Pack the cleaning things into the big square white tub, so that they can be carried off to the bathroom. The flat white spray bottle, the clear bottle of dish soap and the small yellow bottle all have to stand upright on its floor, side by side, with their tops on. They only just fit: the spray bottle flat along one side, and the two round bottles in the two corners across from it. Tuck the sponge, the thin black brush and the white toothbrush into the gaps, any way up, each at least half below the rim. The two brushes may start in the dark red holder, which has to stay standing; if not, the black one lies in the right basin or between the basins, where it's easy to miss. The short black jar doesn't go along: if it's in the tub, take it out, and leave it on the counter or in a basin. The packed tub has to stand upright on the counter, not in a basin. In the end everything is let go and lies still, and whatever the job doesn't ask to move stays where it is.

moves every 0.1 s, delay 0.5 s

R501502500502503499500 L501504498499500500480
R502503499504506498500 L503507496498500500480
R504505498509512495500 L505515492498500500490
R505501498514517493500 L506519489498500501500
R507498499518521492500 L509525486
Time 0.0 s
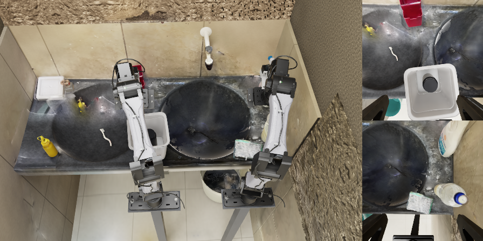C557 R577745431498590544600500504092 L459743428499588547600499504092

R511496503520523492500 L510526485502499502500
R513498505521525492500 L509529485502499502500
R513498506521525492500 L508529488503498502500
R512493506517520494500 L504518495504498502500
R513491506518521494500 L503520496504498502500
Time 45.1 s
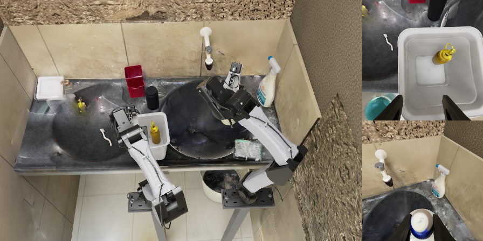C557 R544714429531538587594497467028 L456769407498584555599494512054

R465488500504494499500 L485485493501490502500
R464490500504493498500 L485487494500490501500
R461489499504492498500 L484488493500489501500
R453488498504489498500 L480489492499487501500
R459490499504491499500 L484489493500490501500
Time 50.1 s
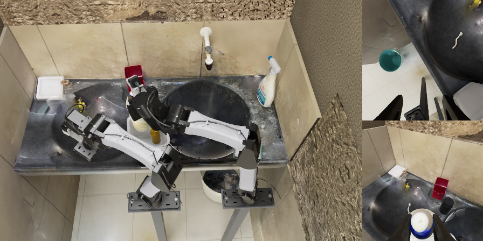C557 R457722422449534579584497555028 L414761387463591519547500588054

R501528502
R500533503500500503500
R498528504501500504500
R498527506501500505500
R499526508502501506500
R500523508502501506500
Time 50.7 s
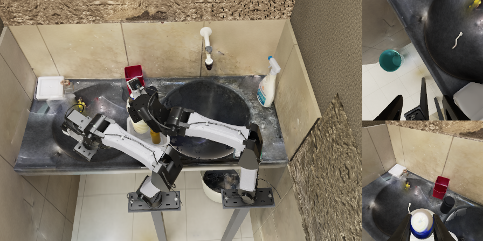C557 R458726421449534579583497555028 L414760387463591519547500588054

R500524508502501506500
R499524507502501506500
R499524507502501505500
R498513507502501504500
R498511508501501504500
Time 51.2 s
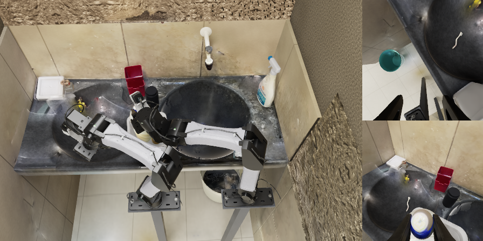C557 R458744421449536578583497556028 L414760387463591519547500588054

R497513508501501503500
R498520507
R498523506
R497521506
R496520506
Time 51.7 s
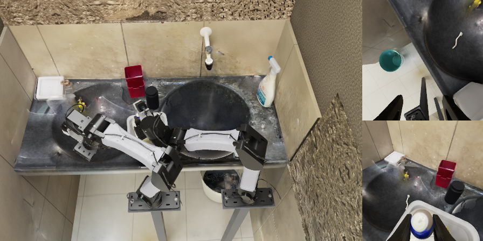C557 R458755422447533578583499556028 L414760387463591519547500588054

R496521506
R496524506
R497527506499501497500
R497528506499501497500
R497524506499501497500
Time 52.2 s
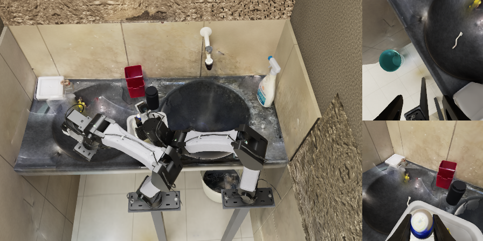C557 R459758422447530579583501556028 L414760387463591519547500588054

R496519506
R496516506
R497516506
R497516506
R497516506
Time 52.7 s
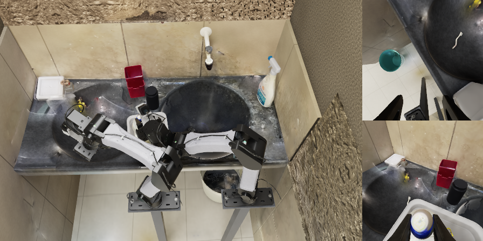C557 R459761423447530579583501556028 L414760387463591519547500588054

R497514504
R498509502
R499504501
R500504501
R500504500
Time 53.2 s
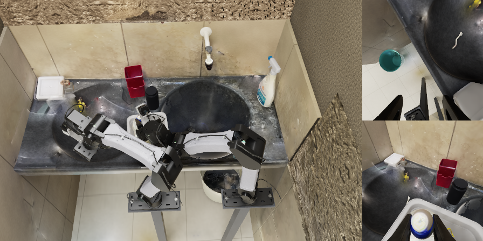C557 R459762423447530579583501555028 L414760387463591519547500588054

R500504500
R500504500
R500504500
R500504500
R500504499
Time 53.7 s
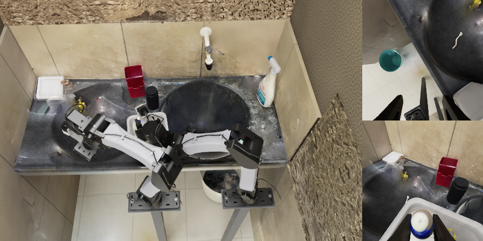C557 R458764424448531580584500555028 L414760387463591519547500588054

R500504499
R500504499
R500504499499500499528
R500504499499500499528
R500502499499499499517
R501497499
R502496499
R502495499
R502495500
R502495500
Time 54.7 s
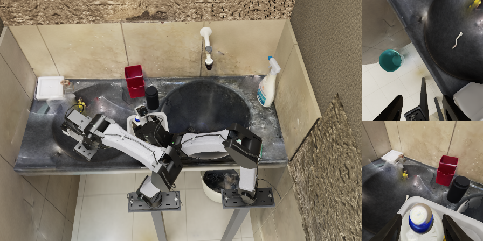C557 R458766424448532579584500555055 L414760387463591519547500588054

R502494500
R502493500
R502493500
R502494500
R501495500
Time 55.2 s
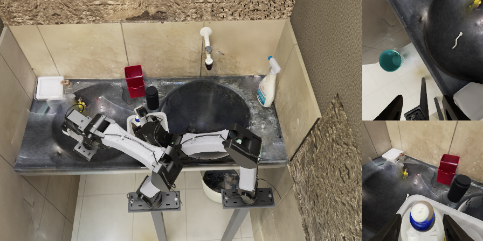C557 R458767424448533579583499556056 L414760387463591519547500588054

R500498500
hold
hold
R504498493500500500506
R509495487500500500506
R518492478501501500500
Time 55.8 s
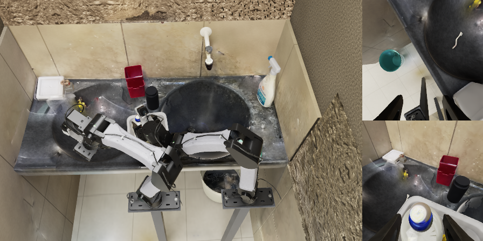C557 R458765424447532579583500556056 L414760387463591519547500588054

R525494473501503499500
R534499478501507498500
R542503488502512497500
R542508497502513496500
R544509502503514496500
R545509503503515496500
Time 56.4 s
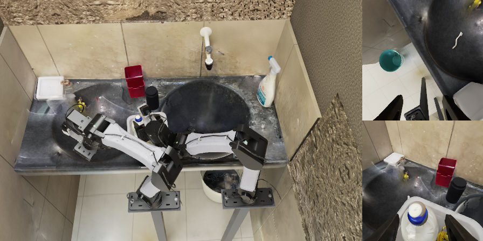C557 R462760420446530579583502556061 L414760387463591519547500588054

R549508505503516496500
R537506505503513496500
R538507508503512496500
R542510512503513496500
R550511515503515496500
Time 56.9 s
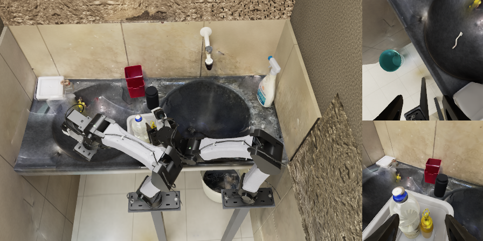C557 R477758418456527586589500546061 L414760387463591519547500588054

R537507511503512496500
R535505512503512497500
R538507515503512496500
R546510518504514496500
R535506513504511496500
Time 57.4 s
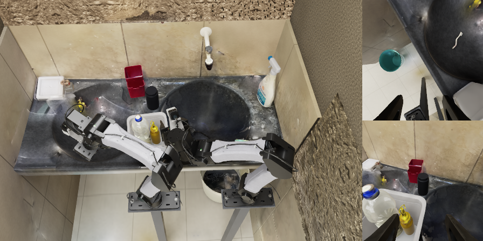C557 R492758421468524592594499533061 L414760387463591519547500588054

R532504513504510497500
R533503516504510497500
R541505520504512497500
R530504514503508497500
R527504514503507497500
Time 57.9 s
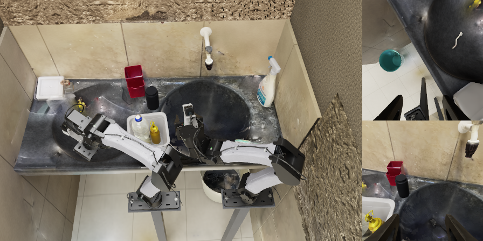C557 R507759427482522596598498519061 L414760387463591519547500588054

R529505515503507497500
R535507519503508497500
R524505514503505498500
R522504515503504498500
R525504517504505498500
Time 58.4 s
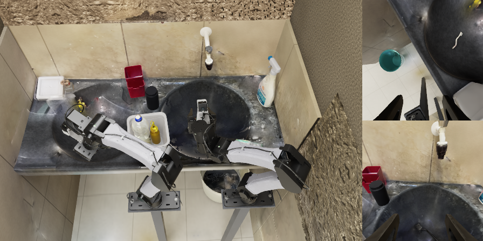C557 R520759433495519598600497505061 L414760387463591519547500588054

R533505520504507498500
R522505515503504498500
R520504516503503498500
R522505518502504498500
R530509523502506497500
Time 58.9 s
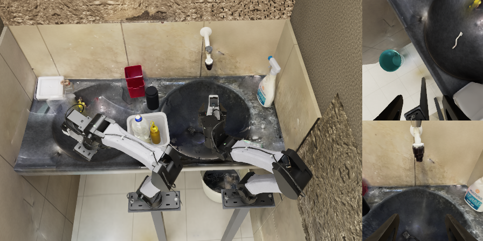C557 R534760440508516598600497492061 L414760387463591519547500588054

R519511517501504497500
R519511517501503497500
R522509519502504497500
R532509523502507497500
R521509518501504497500
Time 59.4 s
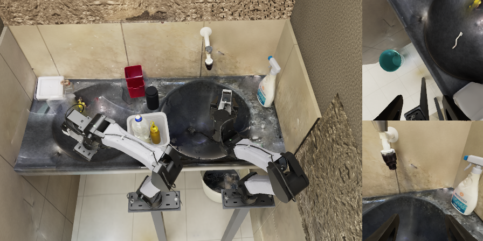C557 R547759447519512597598498481061 L414760387463591519547500588054

R519506518502503498500
R522503520504504498500
R531504524504506498500
R533501526505507498500
R532495527506507498500
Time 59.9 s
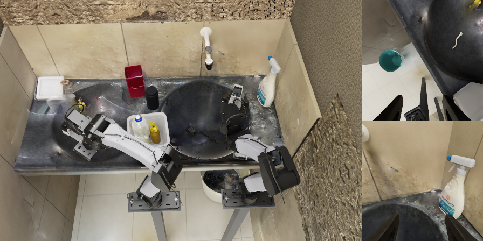C557 R561762455532510594595497468061 L414760387463591519547500588054

R524489525507505499500
R523489523507505499500
R522492521506504498500
R521495520505504498500
R518497518504504498500
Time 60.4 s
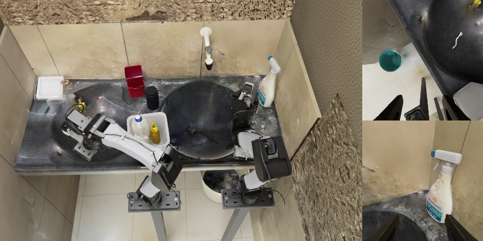C557 R574767460541510590591496459061 L414760387463591519547500588054

R513495516504503498500
R511496515504502498500
R509497513503501498500
R508498512503501498500
R506498511502501498500
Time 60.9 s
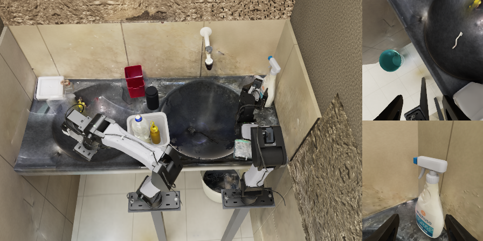C557 R586766467551506586586499449061 L414760387463591519547500588054

R506499511502501498500
R506499511502501498500
R505500511
R503500509
R500500508
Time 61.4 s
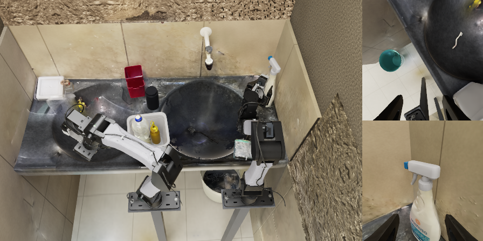C557 R590765470554504584584500446061 L414760387463591519547500588054

R499500508
R499500508
R499500508
R499500506
R499499503
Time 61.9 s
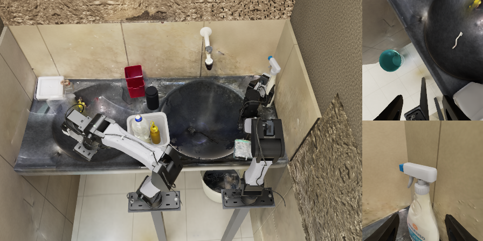C557 R593765471556503583583501444061 L414760387463591519547500588054

hold
hold
hold
hold
hold
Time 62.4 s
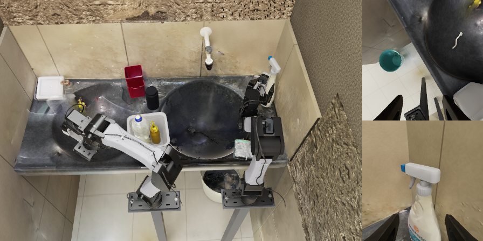C557 R592765473555502583583500445061 L414760387463591519547500588054

hold
R505502506
R510502512499501500500
R515502519
R516502521
R514504520
R511506516497500500500
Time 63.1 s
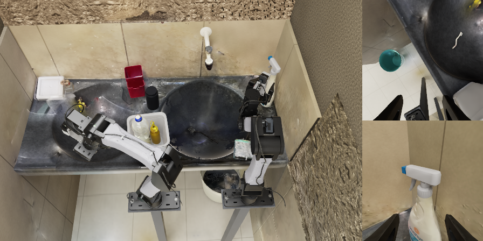C557 R592764473555501583583500445061 L414760387463591519547500588054

R507507511497500500500
R505507509497500500500
R504508508496499500500
R505508508496500500500
R505508508496500500500
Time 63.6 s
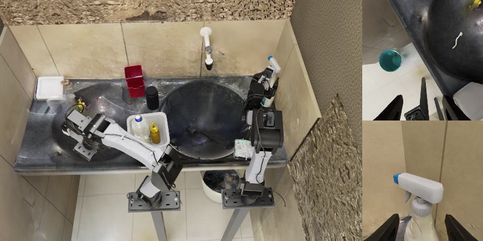C557 R599763481557499582582501443061 L414760387463591519547500588054

R505510508495500500500
R505511508495499501500
R504511505495499501500
R502511503495499501500
R500512502495500501500
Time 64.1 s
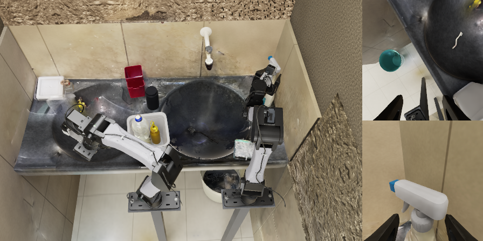C557 R601762485557498582582501443061 L414760387463591519547500588054

R499512501495500501500
R499511501495500501500
R499511500495500501500
R499509500496500501500
R499506500
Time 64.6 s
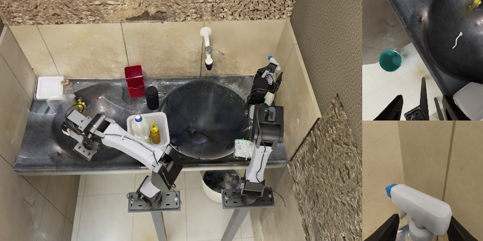C557 R603762487557498582582501443061 L414760387463591519547500588054

R499503500
hold
hold
hold
R500499500501500500492
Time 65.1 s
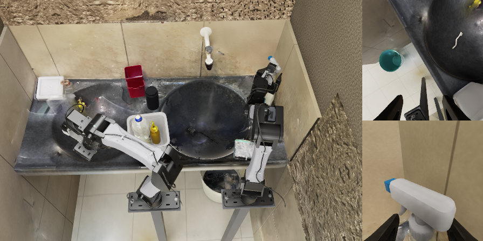C557 R603765487557502582582499443061 L414760387463591519547500588054

R500499500501500500492
R500499500501500500484
R500499500501500500484
R500499500501500500484
R501499500501500500484
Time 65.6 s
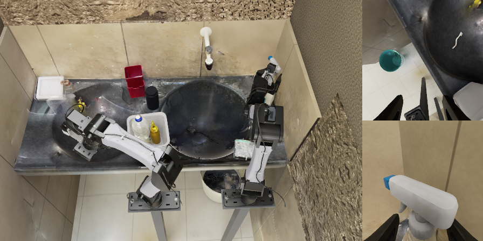C557 R603766487557503582582499443060 L414760387463591519547500588054

R500499500501500500484
R500499500501500500484
R500499499501500500484
R501499499500501500484
R500499499500501500492
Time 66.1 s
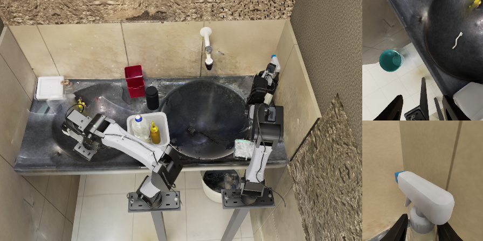C557 R603766487556503583583499444036 L414760387463591519547500588054

R500499499500501500492
R501499499500501500492
R502499499
R502499499
hold
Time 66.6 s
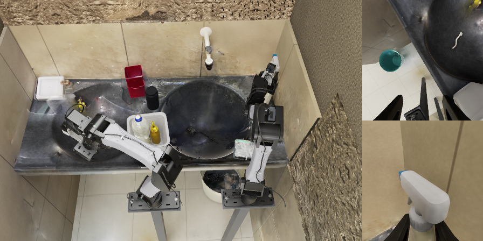C557 R602766487556502583583499444033 L414760387463591519547500588054

R501490499
R501481499
R501460499
R501440498
R501418496
R500422495507500499490
R499406494511499498490
R499422493512499498490
R495420493511497498490
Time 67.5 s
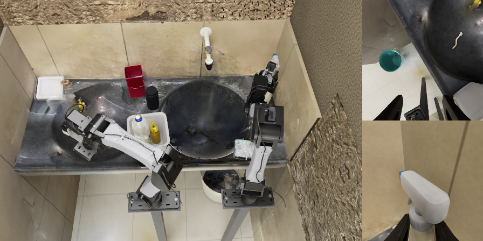C557 R603765488556508582583496444033 L414760387463591519547500588054

R491414493512494498490
R491421493512494498490
R493427491514495498490
R485425489515491498490
R477421489514487499490
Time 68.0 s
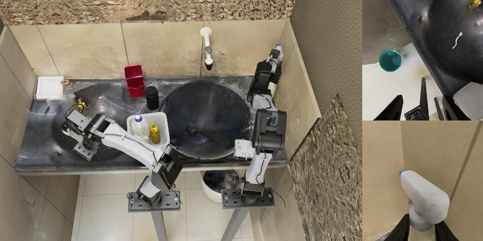C557 R603751489557512582582494444032 L414760387463591519547500588054

R479423490515488499490
R484425489517490498490
R469421482518486498490
R471429483516487498490
R475433484516489498490
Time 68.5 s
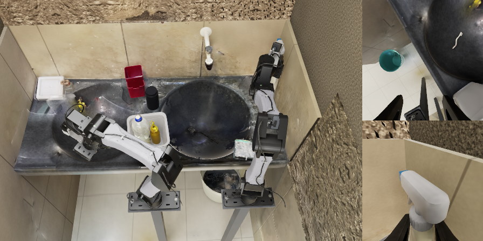C557 R602743489553515583585493447032 L414760387463591519547500588054

R465426480517485499490
R471433482516488499490
R463431477516485499490
R470433480517488499490
R465433476516486499490
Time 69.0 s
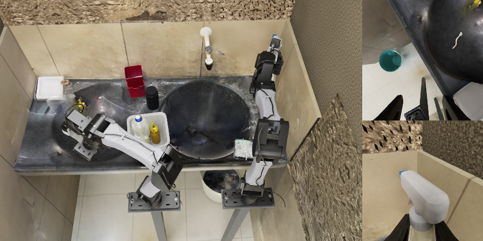C557 R596735487545514588589495456032 L414760387463591519547500588054

R461434473516485499490
R467439475515487499490
R474442478516489500490
R471445476515488500490
R463446472514485500490
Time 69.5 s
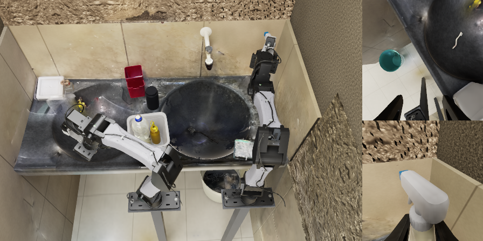C557 R587730484535514593594496465032 L414760387463591519547500588054

R454444467514482500490
R462446470515485501490
R474451475515488501490
R473457474513488501490
R465460471512486501490
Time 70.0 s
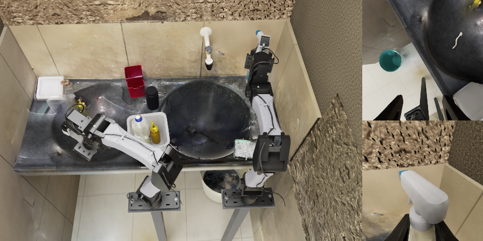C557 R579725481526513596597497474032 L414760387463591519547500588054

R455457465512482501490
R461456467513484502490
R463456466513484502490
R463459466513484502490
R458461464512482502490
